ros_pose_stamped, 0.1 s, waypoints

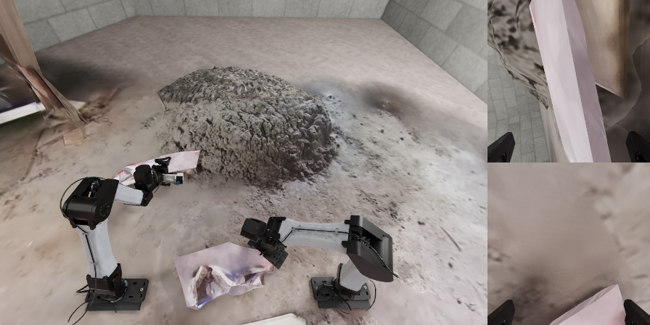R 118 -137 33, 1 1 -100, -63 -78 -1, 94. L 520 317 59, 90 -26 -34, -32 11 -94, 94. Camera -94 -36 872, 62 -2 -79, -1 -100 1
right_pose: {position: {x: 0.1184, y: -0.1369, z: 0.0330}, orientation: {x: -0.943, y: 0.334, z: -0.003, w: 0.004}}
right_gripper: {position: 0.0942}
left_pose: {position: {x: 0.5204, y: 0.3173, z: 0.0589}, orientation: {x: -0.486, y: 0.657, z: -0.459, w: 0.349}}
left_gripper: {position: 0.0940}

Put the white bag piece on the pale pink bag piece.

right_pose: {position: {x: 0.1091, y: -0.1211, z: 0.0319}, orientation: {x: -0.936, y: 0.352, z: 0.003, w: -0.011}}
right_gripper: {position: 0.0941}
left_pose: {position: {x: 0.5219, y: 0.3171, z: 0.0540}, orientation: {x: -0.499, y: 0.657, z: -0.451, w: 0.341}}
left_gripper: {position: 0.0146}
